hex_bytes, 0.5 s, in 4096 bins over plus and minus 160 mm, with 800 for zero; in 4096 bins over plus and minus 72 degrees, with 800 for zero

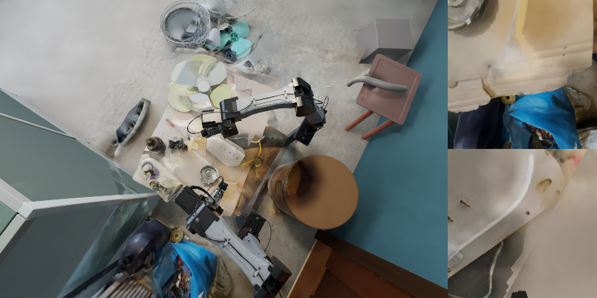R 12 896 241, -2 100 -1, -34 0 94, 1. L -60 821 -92, 0 100 -1, 83 -1 -55, 16. Camera 974, 0 99 17, 100 0 0

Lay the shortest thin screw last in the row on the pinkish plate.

A4E762A1B82D7DE535FFF800800800800800800D37
